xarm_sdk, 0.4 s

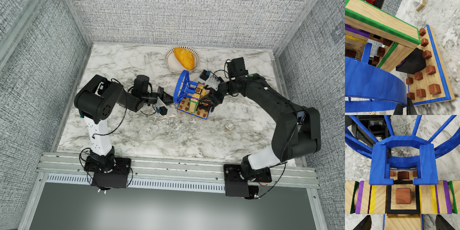R 312 -107 152, 22 66 -72, 95 -32 0, 70. L 314 26 80, 13 -95 -28, -46 19 -86, 4. Camera -173 11 865, 46 3 -89, 6 -100 0
right.set_servo_cartesian([311.6, -106.7, 151.6, -179.8, -43.9, 71.2])
right.set_gripper_position(635)
left.set_servo_cartesian([314.5, 25.8, 80.0, -108.1, -24.6, -164.7])
left.set_gripper_position(36)

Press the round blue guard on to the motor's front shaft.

right.set_servo_cartesian([311.7, -106.7, 151.6, -179.9, -44.0, 71.3])
right.set_gripper_position(637)
left.set_servo_cartesian([312.1, 19.3, 78.5, -108.1, -25.0, -164.6])
left.set_gripper_position(0)
